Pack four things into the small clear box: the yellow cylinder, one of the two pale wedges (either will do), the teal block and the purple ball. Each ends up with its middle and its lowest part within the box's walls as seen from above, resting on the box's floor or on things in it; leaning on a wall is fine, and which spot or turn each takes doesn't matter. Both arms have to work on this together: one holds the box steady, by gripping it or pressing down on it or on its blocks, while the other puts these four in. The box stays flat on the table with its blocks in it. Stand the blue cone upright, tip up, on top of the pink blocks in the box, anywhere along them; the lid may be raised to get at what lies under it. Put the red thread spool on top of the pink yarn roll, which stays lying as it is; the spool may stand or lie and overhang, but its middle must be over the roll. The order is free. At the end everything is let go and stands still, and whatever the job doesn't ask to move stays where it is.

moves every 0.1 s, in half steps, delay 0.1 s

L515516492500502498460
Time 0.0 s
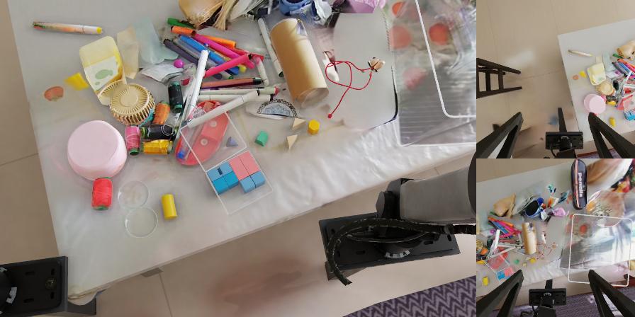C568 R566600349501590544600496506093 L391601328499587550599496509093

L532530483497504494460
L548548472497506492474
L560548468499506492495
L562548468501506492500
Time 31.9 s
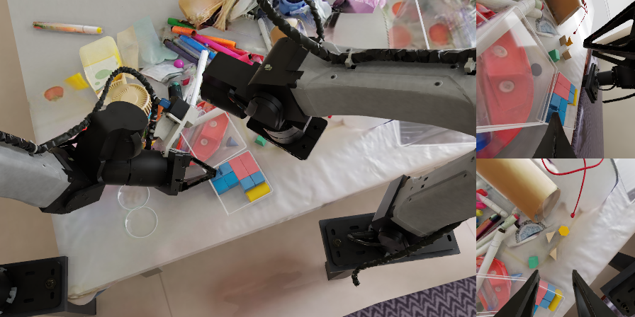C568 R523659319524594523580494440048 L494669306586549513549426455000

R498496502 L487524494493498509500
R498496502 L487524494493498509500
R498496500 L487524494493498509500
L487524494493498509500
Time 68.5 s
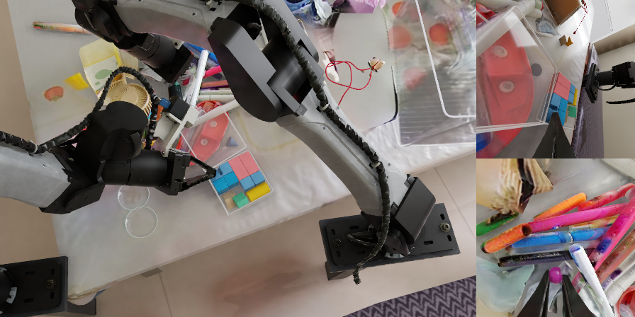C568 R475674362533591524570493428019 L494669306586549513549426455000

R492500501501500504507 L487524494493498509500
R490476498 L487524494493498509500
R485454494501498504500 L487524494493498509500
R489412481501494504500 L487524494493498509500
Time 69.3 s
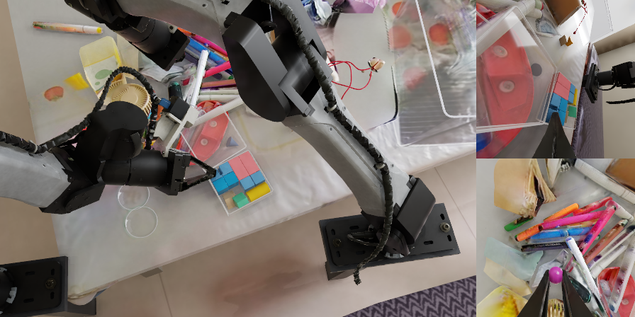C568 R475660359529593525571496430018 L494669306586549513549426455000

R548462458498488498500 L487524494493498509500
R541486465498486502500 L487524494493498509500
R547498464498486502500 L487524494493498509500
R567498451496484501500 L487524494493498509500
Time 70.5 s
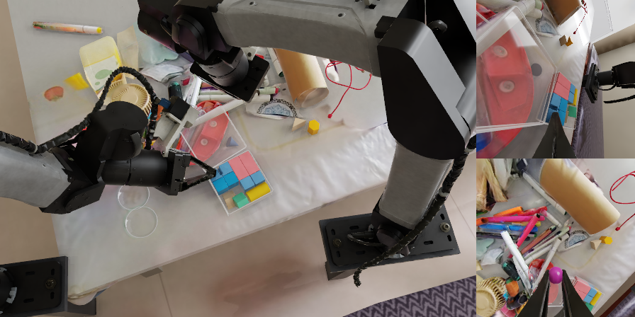C568 R502651338523594525582495442018 L494669306586549513549426455000

R515506437498484502500 L487524494493498509500
R500504437498486502500 L487524494493498509500
R490510433498488502500 L487524494493498509500
R489518413496486501500 L487524494493498509500
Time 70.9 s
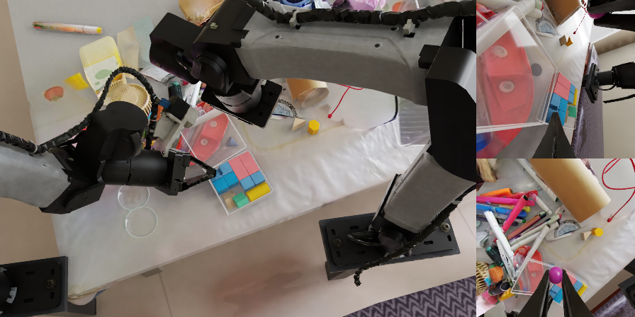C568 R506652328520595526586496450018 L494669306586549513549426455000

R493514430496492501500 L487524494493498509500
R494510434498494502500 L487522494493498509500
R491512431498496502500 L487524494493498509500
R494516422498494500500 L487524494493498509500
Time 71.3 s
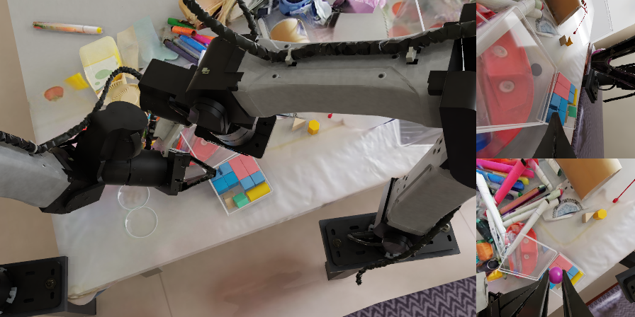C568 R503654315517595525591495458019 L494669306586549513549426455000

R494512432 L487524494493498509500
R498516448498498500500 L487524494493498509500
R502516457 L487524494493498509500
R504520461500500498500 L487524494493498509500
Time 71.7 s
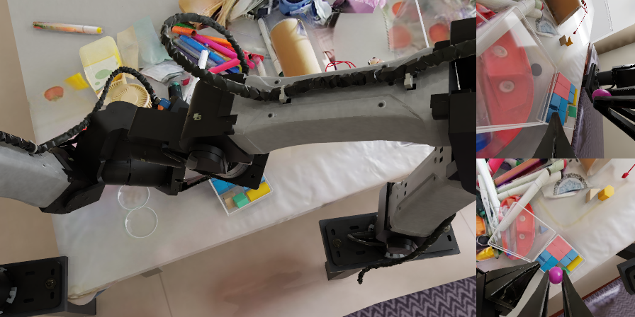C568 R501656305514596525593495464019 L494669306586549513549426455000

R503518465 L487524494493498509500
R504518473500500498500 L487524494493498509500
R507518477 L487524494493498509500
R507518479 L487522494493498509500
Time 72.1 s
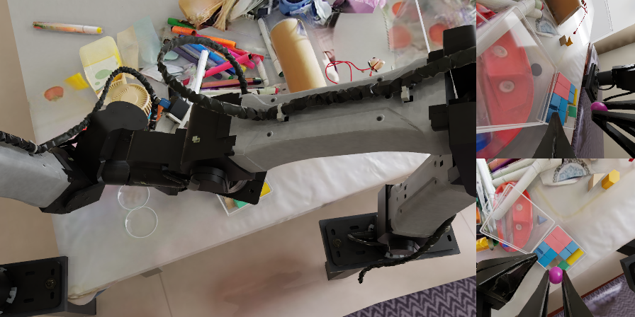C568 R500658300513596525594497465019 L494669306586549513549426455000

R507518479499500496500 L487524494493498509500
R507518481 L487524494493498509500
R509518482499500494500 L487524494493498509500
R510516486499500494500 L487522494493498509500
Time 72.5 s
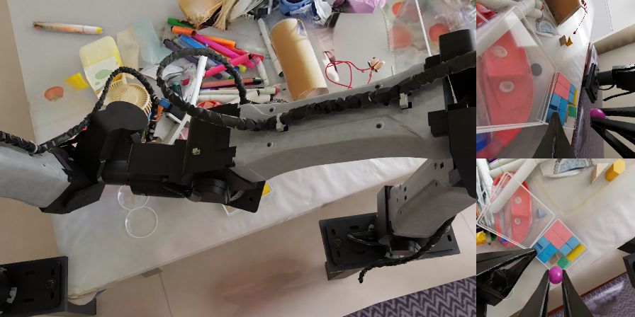C568 R499659297512596525594498466019 L494669306586549513549426455000

R511516490501500492500 L487522494493498509500
R513514494501500492500 L487524494493498509500
R514514496501502492500 L487524494493498509500
R514512496501502492500 L487524494493498509500
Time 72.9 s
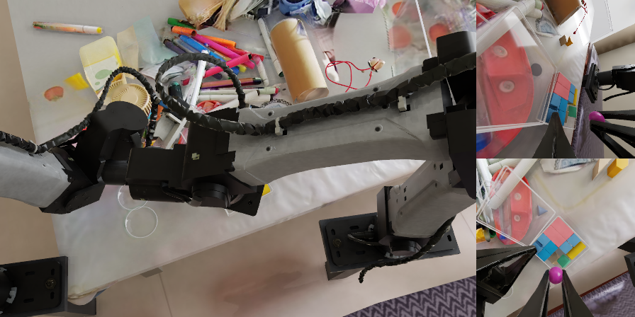C568 R499659296511596525594498466019 L494669306586549513549426455000

R514512496501502492500 L487524494493498509500
R512510496501500492500 L487524494493498509500
R512508498 L487524494493498509500
R508502501 L487524494493498509500
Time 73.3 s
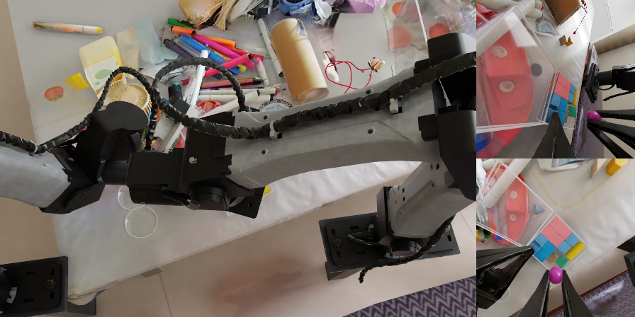C568 R499660296513596525594496466019 L494669306586549513549426455000

R508500501 L487524494493498509500
R504498501 L487524494493498509500
L487524494493498509500
L487524494493498509500
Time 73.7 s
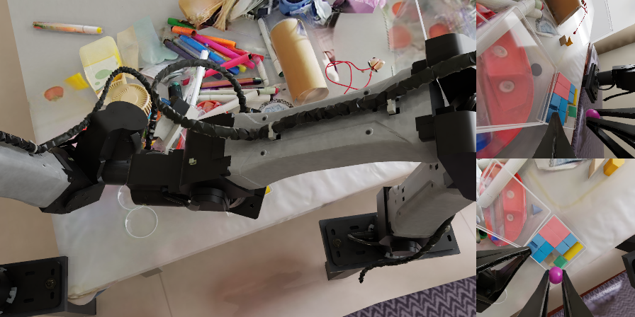C568 R500661296514596524594495466019 L494669306586549513549426455000

L487522494493498509500
L487524494493498509500
L487524494493498509500
L487524494493498509500
R499508504 L487524494493498509500
R497518507 L487522494493498509500
R497518505 L487524494493498509500
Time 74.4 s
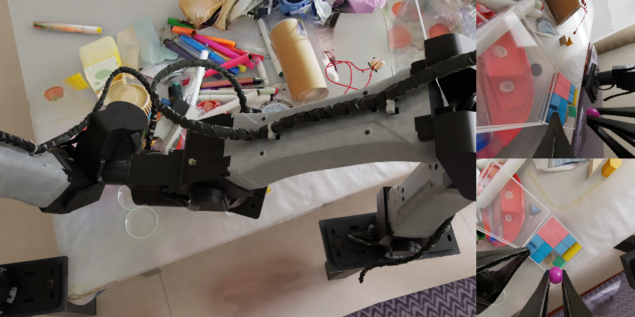C568 R501661296516596525594494466019 L494669306586549513549426455000

R495522507 L487524494493498509500
R493520507 L487524494493498509500
R493522509 L487524494493498509500
R491522509 L487524494493498509500
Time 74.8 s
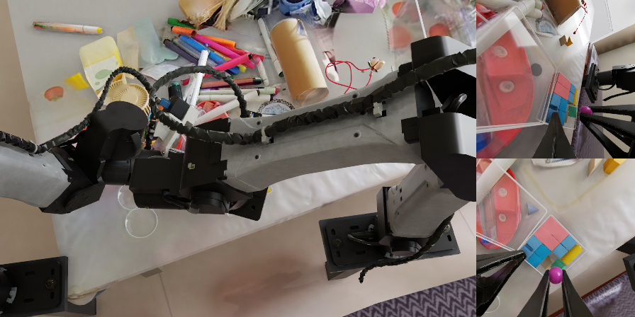C568 R501664296517595525594493466019 L494669306586549513549426455000

R491522509 L487524494493498509500
R492522511 L487524494493498509500
R491518509 L487524494493498509500
R491510509 L487524494493498509500
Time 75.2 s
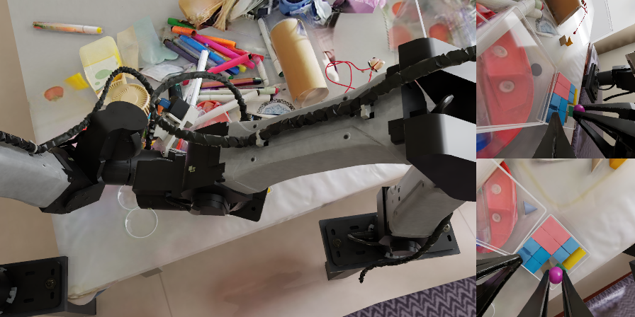C568 R501667296517595525594492466019 L494669306586549513549426455000

R491506507 L487524494493498509500
R493504507 L487524494493498509500
R495504507 L487522494493498509500
R495504507 L487524494493498509500
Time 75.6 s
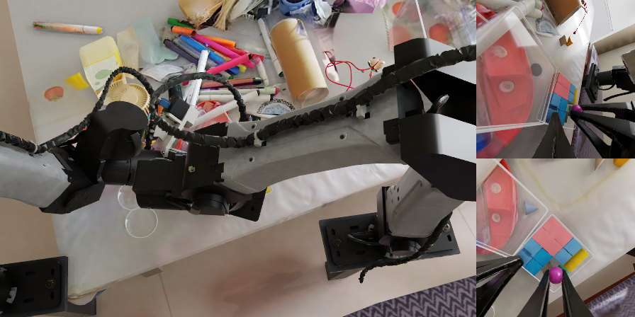C568 R501667296516596525594493466019 L494669306586549513549426455000

R497502505 L487524494493498509500
R496502503 L487524494493498509500
L487524494493498509500
L487524494493498509500
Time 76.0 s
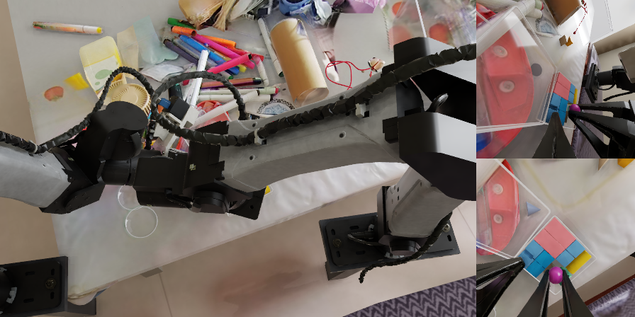C568 R500668297515596525594494466019 L494669306586549513549426455000

L487522494493498509500
L487522494493498509500
L487524494493498509500
L487524494493498509500
R502500500500500500514 L487524494493498509500
R502500500500500500511 L487524494493498509500
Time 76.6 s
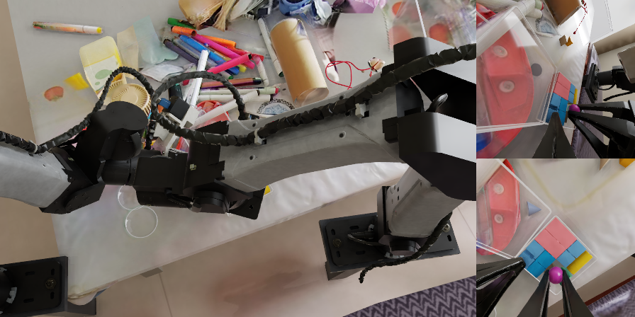C568 R500668297515596525594494467021 L494669306586549513549426455000

R500498500500502502506 L487522494493498509500
L487524494493498509500
L487524494493498509500
L487522494493498509500
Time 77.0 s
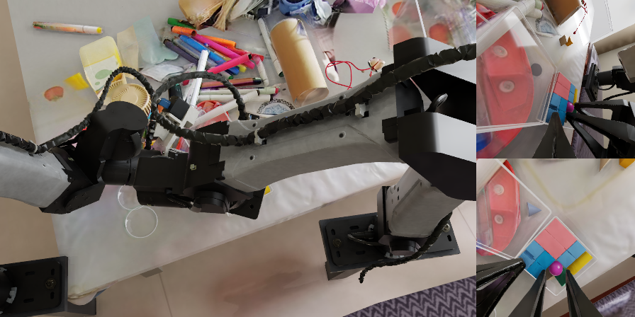C568 R500668297515596525594495467030 L494669306586549513549426455000

R501484496498498500500 L487524494493498509500
R503468495496496499500 L487524494493498509500
R508454497487486496500 L487524494493498509500
R510444498481476495500 L487524494493498509500
R512444502473466496500 L487524494493498509500
R519450503467456495500 L487524494493498509500
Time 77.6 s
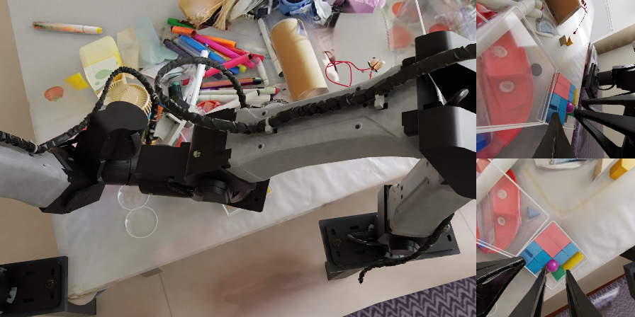C568 R502664298516596522595491471030 L494669306586549513549426455000

R525458506465450495500 L493512497493498509500
R526464510463446498500 L502500498493498509500
R524470512464444504500 L506484497493498509500
R523474515465442507500 L508468499493498507500
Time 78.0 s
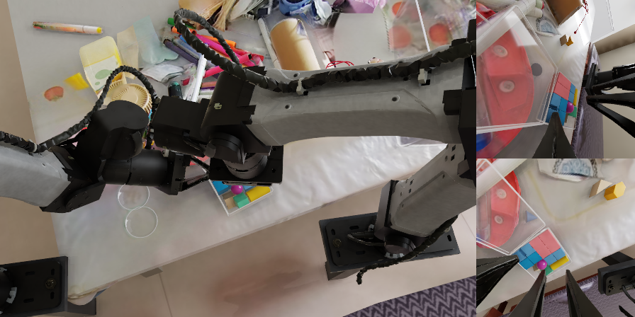C568 R508659302516598510598485490030 L494669306585551513550426456000

R519478515466440513500 L500466502497490505500
R517482516466438517500 L499466506498484502500
R513488516469438521500 L494462511502472498500
R508490515469436523500 L491454518505462491500
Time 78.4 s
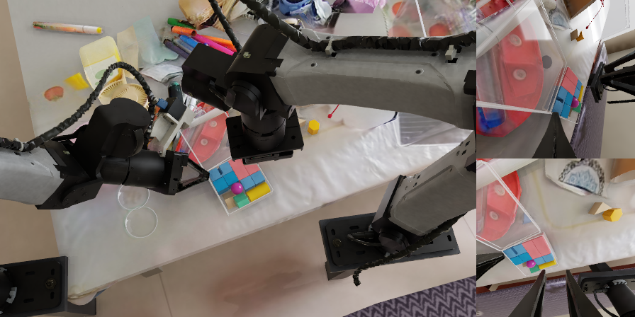C568 R514657308512599497598489514030 L491670305579560513560429463000

R504492514472436527500 L494438527509456482500
R500492512474438530500 L508414541516452473500
R492494513477440534500 L514408549519450467500
R486494512477440536500 L518406548519448463500
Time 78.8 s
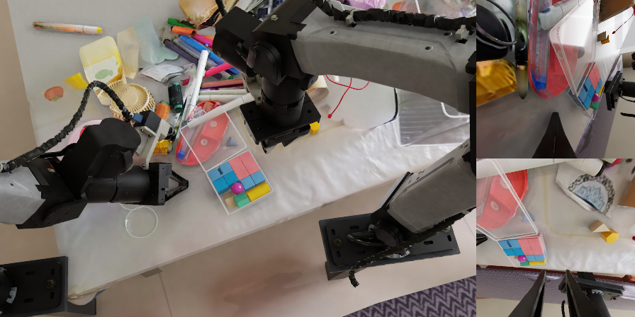C568 R518656312505599489594499535030 L483674303569568524572435477000

R479492511480440540500 L520408552520448458500
R475488510484442543500 L525406555521448454500
R471486511489446546500 L532414560523450452500
R469484509491452544500 L538418561523456452500
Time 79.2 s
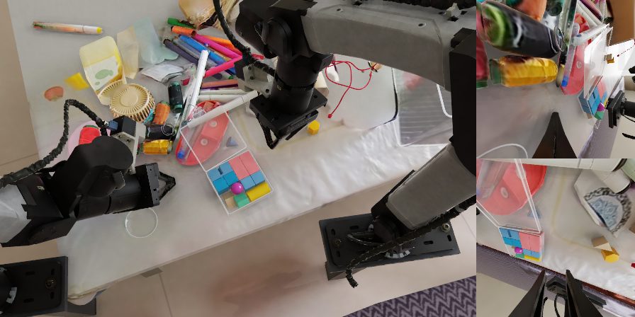C568 R520657316495597478580517557030 L477674305560567543576435495000

R469484507494460539500 L543422558523464452500
R469484507495466535500 L548426551521472454500
R469484507497472533500 L547430545520476457500
R471484507499476533500 L549436539518480459500
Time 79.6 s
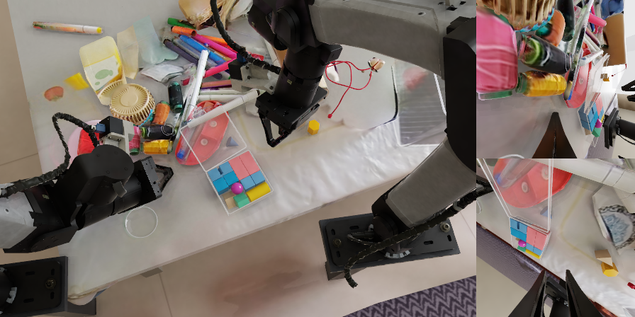C568 R521657317486595473566529569030 L476674310555562556572431504000

R471484507499478533500 L546440537516482461500
R471486509499480531500 L546444533515486463500
R473486506498484525500 L542444526513490468500
R474488504499490520500 L542446520512496470500
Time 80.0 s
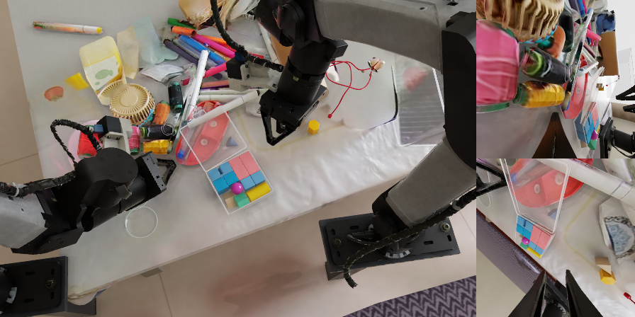C568 R520657318481594471557535575030 L477674314553556563568427508000

R474488504498494516500 L539448514510498474500
R475486506500496514500 L540448512510500474500
R477488506498498514500 L540450512510502474500
R479488505500498512500 L540450512508502474500
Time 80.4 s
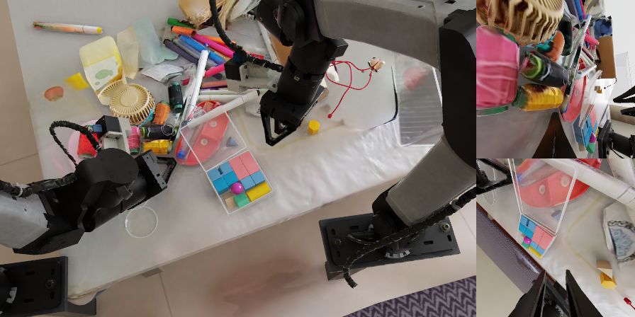C568 R520657317478593470553537576030 L477673314553555565567426508000

R484492504499500508500 L538450510508502474500
R490496504 L536452511509502476500
R496498503 L534454511509502478500
L530456512509502480500
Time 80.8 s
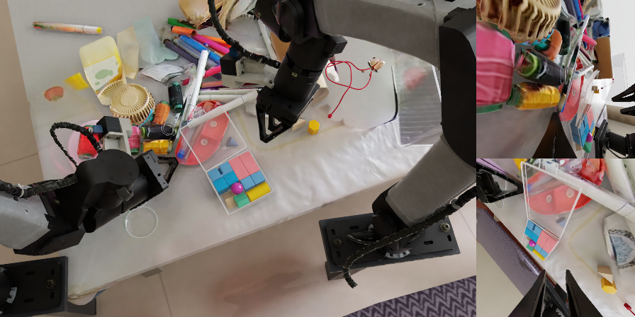C568 R517656318474592469551540576030 L478672314554553565564424509000

L526464510508502485500
L517472507506502489500
L509482505503502495500
L504490501
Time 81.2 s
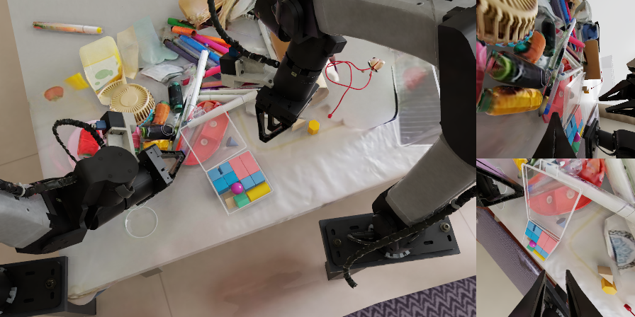C568 R517656318474592469551540576030 L481669315558548566559420506000

L500496502
L496504501
L494508499
L494508499
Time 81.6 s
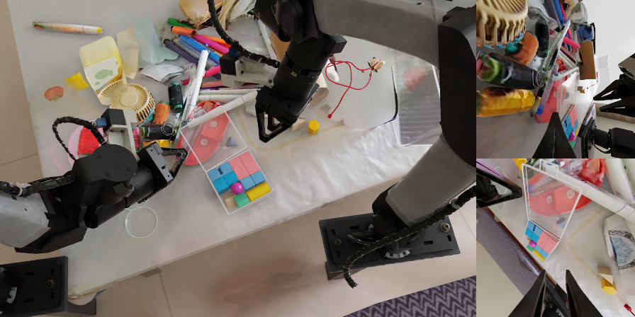C568 R517656318474592469551540576030 L482666316560546566557418505000

L494508499
L496506499
L496506499
L498504498
hold
